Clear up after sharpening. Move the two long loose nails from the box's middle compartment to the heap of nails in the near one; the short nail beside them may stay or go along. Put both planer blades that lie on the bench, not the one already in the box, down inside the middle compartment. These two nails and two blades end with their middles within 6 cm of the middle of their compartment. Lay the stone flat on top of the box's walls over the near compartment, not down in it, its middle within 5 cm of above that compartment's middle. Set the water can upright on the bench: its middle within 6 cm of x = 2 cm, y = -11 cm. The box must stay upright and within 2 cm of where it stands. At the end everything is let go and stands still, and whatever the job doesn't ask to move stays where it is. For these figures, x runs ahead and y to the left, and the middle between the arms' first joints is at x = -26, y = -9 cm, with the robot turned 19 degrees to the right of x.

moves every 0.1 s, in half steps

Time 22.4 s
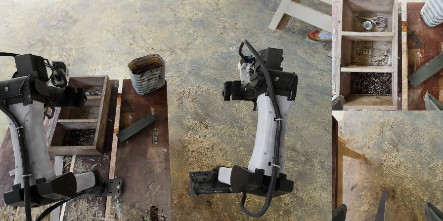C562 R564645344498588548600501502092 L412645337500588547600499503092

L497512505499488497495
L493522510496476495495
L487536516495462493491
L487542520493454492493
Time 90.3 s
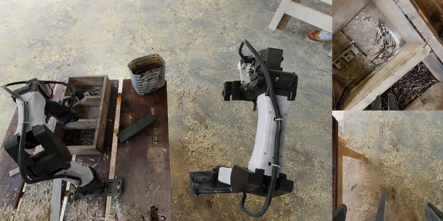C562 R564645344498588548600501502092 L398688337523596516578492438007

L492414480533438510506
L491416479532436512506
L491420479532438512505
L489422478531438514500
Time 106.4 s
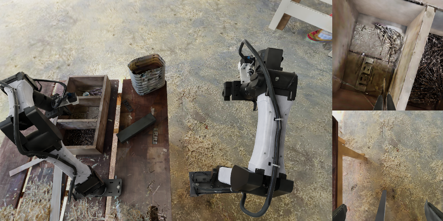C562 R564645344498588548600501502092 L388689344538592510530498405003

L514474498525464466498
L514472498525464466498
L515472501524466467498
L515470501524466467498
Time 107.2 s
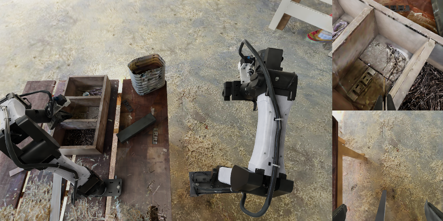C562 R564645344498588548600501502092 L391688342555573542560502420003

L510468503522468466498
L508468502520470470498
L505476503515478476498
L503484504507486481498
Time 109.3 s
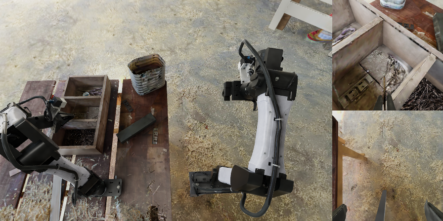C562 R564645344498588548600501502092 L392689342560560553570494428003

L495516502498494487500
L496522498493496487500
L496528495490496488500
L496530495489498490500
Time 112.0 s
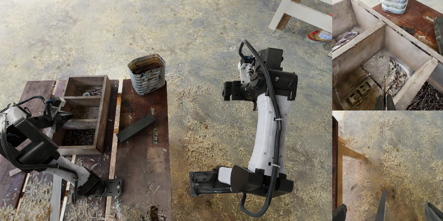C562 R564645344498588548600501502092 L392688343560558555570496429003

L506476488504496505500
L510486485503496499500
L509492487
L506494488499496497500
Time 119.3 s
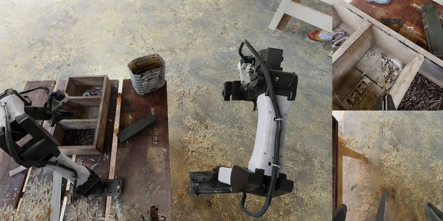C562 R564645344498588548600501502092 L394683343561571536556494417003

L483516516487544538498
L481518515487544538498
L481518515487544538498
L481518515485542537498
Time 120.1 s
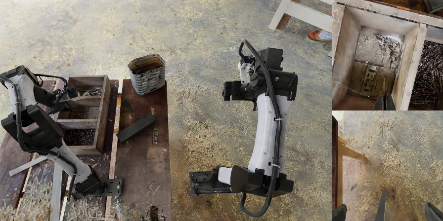C562 R564645344498588548600501502092 L391685347539592505521496402003

L484538505475538530498
L488546496470536527498
L491558495466532523498
L489564494466530518498
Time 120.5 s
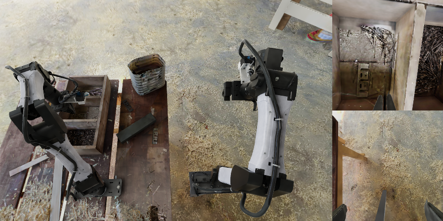C562 R564645344498588548600501502092 L391691346527595486507483402003

L488548501476522515498
L488544501477522513498
L490540502480520512498
L492540503482520509498
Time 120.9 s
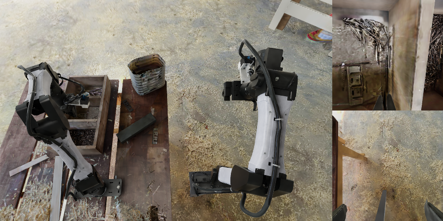C562 R564645344498588548600501502092 L390697345521594473500473404003

L492538503482518509498
L492532503485518508498
L493530505485518508498
L495524506488516505498
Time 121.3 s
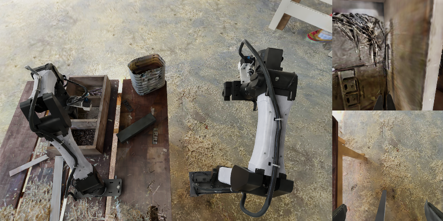C562 R564645344498588548600501502092 L390701345516593466496466406003

L495524506488514505498
L495524504488514505498
L495528504487516507498
L497526505488516505498
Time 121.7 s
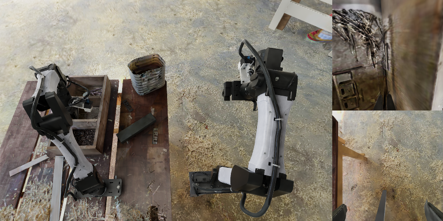C562 R564645344498588548600501502092 L389703344513592462494462408003

L497520505491512504498
L496516507495510502498
L496514507495508502498
L498514508496508500498
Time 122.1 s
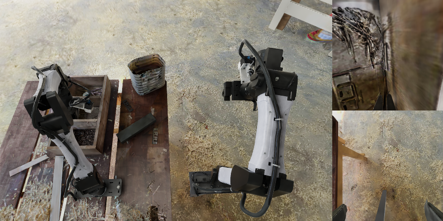C562 R564645344498588548600501502092 L389704344511591460493461408003

L498514508496508500498
L498512508496508500498
L498512508496508500498
L498514508496508500498
L498514508496508500498
L498512508496508500498
L498512508496508500498
L498512508496508500498
L499512506496508500498
L499514506496508500498
L500512504496506500498
L500508504497506501498
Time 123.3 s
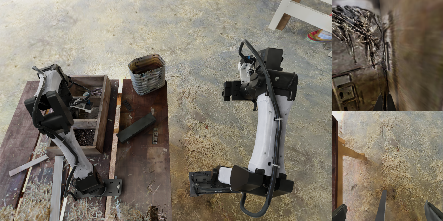C562 R564645344498588548600501502092 L389705344511591459492460409003

L500508504497506501498
L494516499494504499498
L489522494490502497498
L487526491488500496498
L489520492492500498498
L488518494492500498498
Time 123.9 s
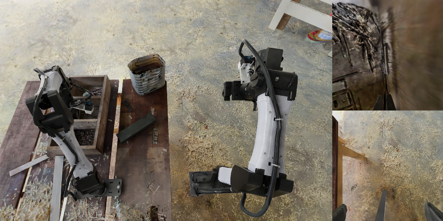C562 R564645344498588548600501502092 L389707343512589456491457410003

L490518493492500498498
L491522491490500497498
L491520491490500497498
L491520491490500497498
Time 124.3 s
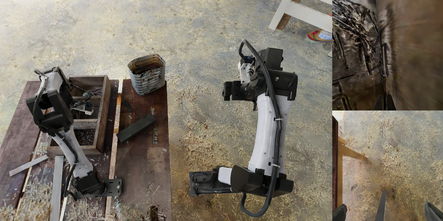C562 R564645344498588548600501502092 L388709342514587453491454412003

L492516494492502498498
L493514496495502497498
L493510496
L493508496
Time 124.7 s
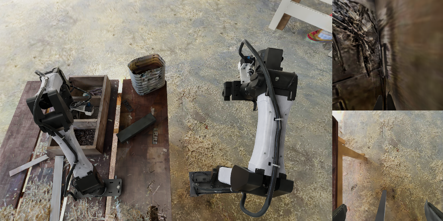C562 R564645344498588548600501502092 L388710342515587452491453412003

L493508496
L495508497
L495508497
L495508497
L495508497
L495508497
L495508497
L495506497
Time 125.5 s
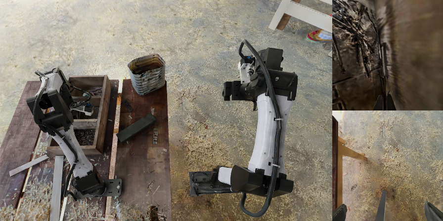C562 R564645344498588548600501502092 L388710342515586451490452413003

L496504498
L496504498
L496504498
L496504498
L496504498
L496504498
L498504499
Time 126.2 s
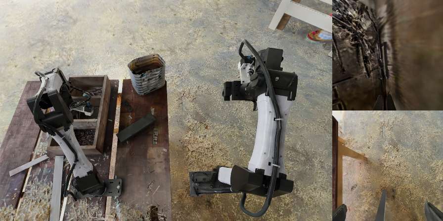C562 R564645344498588548600501502092 L388711342516586451490452413003

hold
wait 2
L503506499498498499498
L506512501500496496498
L512510504503494495498
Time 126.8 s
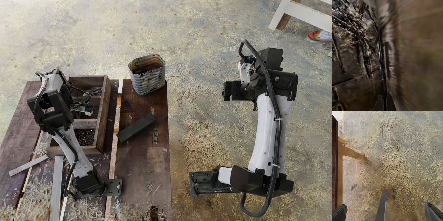C562 R564645344498588548600501502092 L388712342516586451490452413003

L515506506506494492498
L514504507511492492498
L517502511517490493498
L519498512522490493498
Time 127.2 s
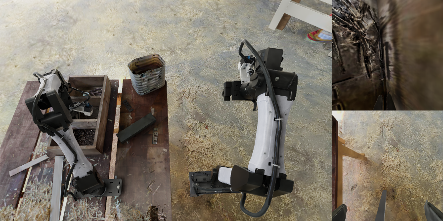C562 R564645344498588548600501502092 L388712341519587454491454411003

L519498516523490494498
L518498521526490493498
L518498525528490494498
L520498526528490494498
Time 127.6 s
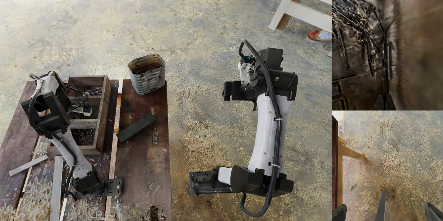C562 R564645344498588548600501502092 L388712342520590462494463407003

L518498525528490494498
L518500523523492494498
L518502521521494495498
L519502516516496495498
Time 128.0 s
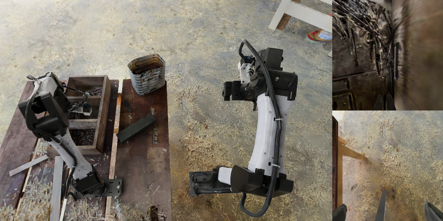C562 R564645344498588548600501502092 L388712344521593470496470405003

L519502516512496495498
L517504515510496494498
L517504515510496494498
L518504514509496496498
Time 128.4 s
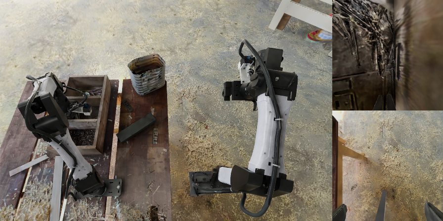C562 R564645344498588548600501502092 L388712344522593471497471404003

L518502514509496496498
L516502513509498496498
L516502513509498496498
L516502513509498496498
L516502513509496496498
L516502513509496496498
L515502510506498497498
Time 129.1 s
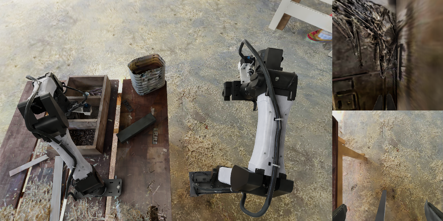C562 R564645344498588548600501502092 L388712344522594473497473404003

L515502510506498497498
L513502509506498497498
L513502509505496496498
L513502509505498496498
L513502509506498497498
L513502509506498497498
L514502507505498496498
L514502507505498496498
L514502507504498497498
L513502509504498497498
L511502508504498497498
L511502508504496497498
L511502508504496497498
L511502508504496497498
L511502508504498497498
L511502506504498497498
L511502506
L511502506
L511502506
L511502506
L511502506
L509502505
L509502505
L509502505
L509502505
L507502504
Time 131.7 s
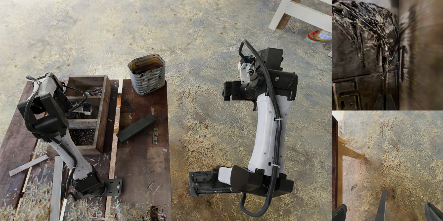C562 R564645344498588548600501502092 L389712345523594474497474403003

L508502502
L508502502
L502500496496500500498
L495500488490502502498
L498498483486504502498
L499500481481504501498
L503500481479504501498
L505500487481504501498
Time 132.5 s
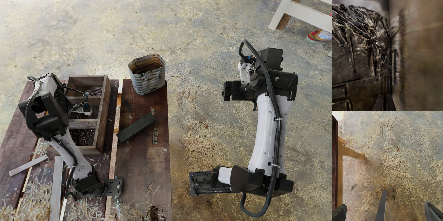C562 R564645344498588548600501502092 L390712342526591467496467406003

L504500493486504502498
L506502497487504502498
L509502496487504502498
L509502496490504502498
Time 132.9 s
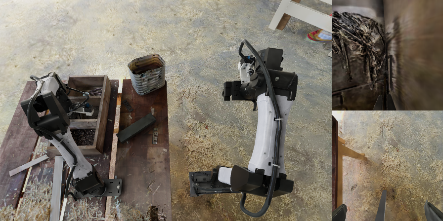C562 R564645344498588548600501502092 L391712342526589463494463407003

L508504497492502503498
L505504498492500503498
L505504498492500503498
L505504498493502501498
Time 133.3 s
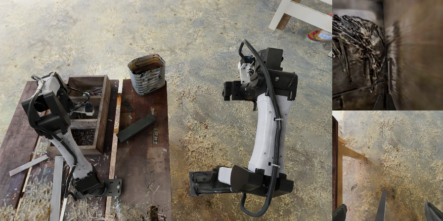C562 R564645344498588548600501502092 L392712342526589462495463407003

L505504498493502501498
L504504497493502501498
L504504497493502501498
L503504499493502501498
L503504499493502501498
L503504499495502502498
L503504499495502502498
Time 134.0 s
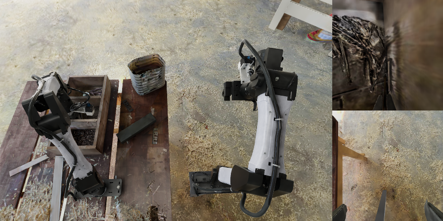C562 R564645344498588548600501502092 L392712342526589462494462408003

L504504497495502502498
L504504497495502502498
L504504497495502502498
L504504497495502502498
L511506501496502498498
L516506504500500496498
L517506507503498495498
L517504507505496494498
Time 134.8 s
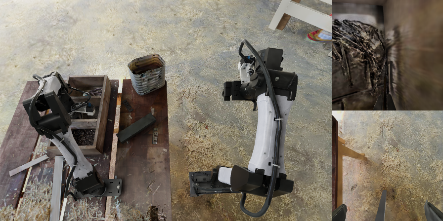C562 R564645344498588548600501502092 L393712342526589462494462408003

L516500508507496495498
L514498512513496496498
L512498515517494498498
L510498519519494499498
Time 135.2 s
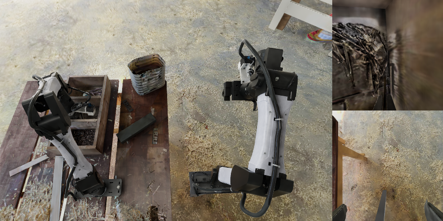C562 R564645344498588548600501502092 L394712342527590465494466406003

L509498523520494497498
L509496523519494499498
L506496523519496499498
L504496522521496499498
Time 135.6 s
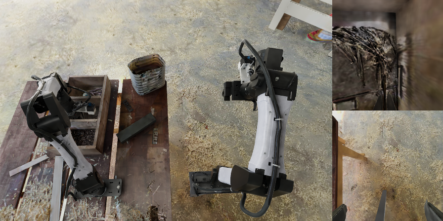C562 R564645344498588548600501502092 L394712345528592473496473404003

L502498522518496500498
L501500519518494500498
L501500512512496499498
L498500508509496500498
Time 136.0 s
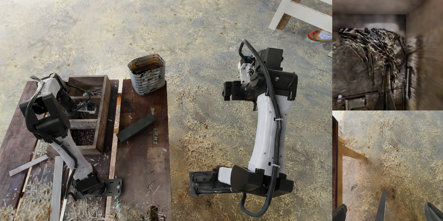C562 R564645344498588548600501502092 L395712347528594479497479402003

L498500504504496500498
L498500504
L498500504
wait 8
L495456509512496504498
L492412516519496507498
L497384510521482507498
L502364510526468507498
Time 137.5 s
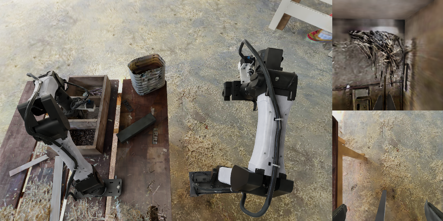C562 R564645344498588548600501502092 L395705348527595485501484401003

L507372504526458507498
L506388497524450506498
L506404488519446503498
L508416480515442501498
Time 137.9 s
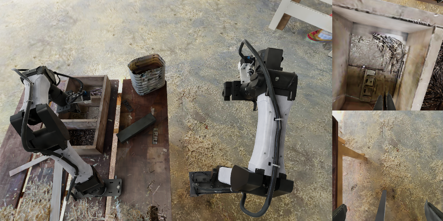C562 R564645344498588548600501502092 L397690348525597501523495403003

L508434475512442499498
L507444470509440500498
L507456465507440499498
L505462464504440500498
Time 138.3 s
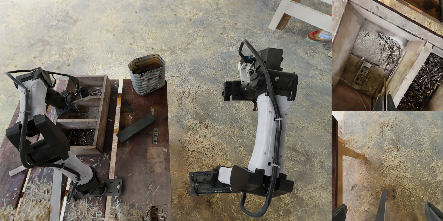C562 R564645344498588548600501502092 L398684344522597511549498413003

L504470462503440499498
L502474461502440501498
L502478458502440501498
L500480457501440503498
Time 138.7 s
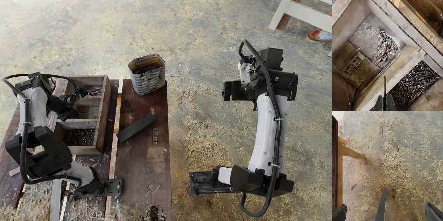C562 R564645344498588548600501502092 L400683339519597517571498430003

L498480456501438503498
L496482455500438504498
L495484457500438504498
L495486457500440504498
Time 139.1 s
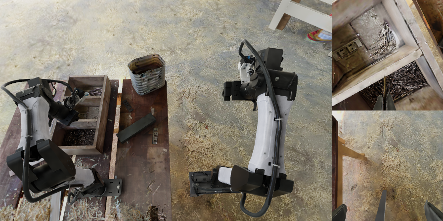C562 R564645344498588548600501502092 L401683334513597521588498452003

L495490457500440504498
L497492458500440504498
L496500460499442506498
L495506461499442506498
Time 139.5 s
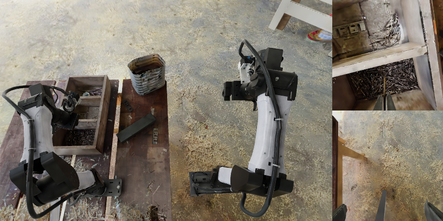C562 R564645344498588548600501502092 L401684328506597522598499479003

L496532469497450505498
L497554476498456504498
L497542480496468503498
L497544485495480502498
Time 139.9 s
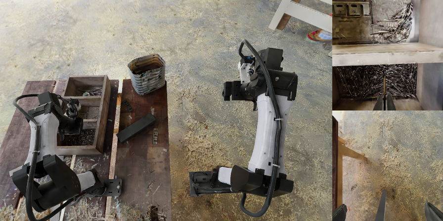C562 R564645344498588548600501502092 L401693326502598521600499499003

L493542496498490504498
L497550494495494502498
L498544490492498503498
L497536492494498503498
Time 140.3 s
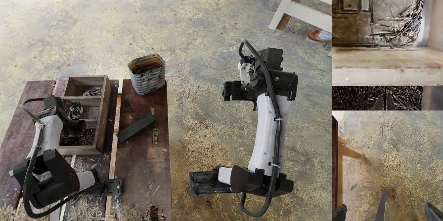C562 R564645344498588548600501502092 L401701327501598521600498501003

L497528494
L497524494
L497520494
L497518494
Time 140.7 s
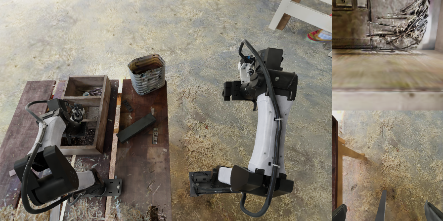C562 R564645344498588548600501502092 L401706327501598520600499502003

L497516494
L497516494
L497514494
L497510494
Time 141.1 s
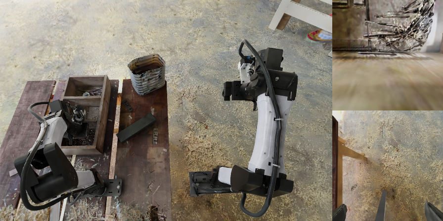C562 R564645344498588548600501502092 L401709327501598520600499502003

L497504494
L496500495
L497498494
L497498494
L497498494
L496498495
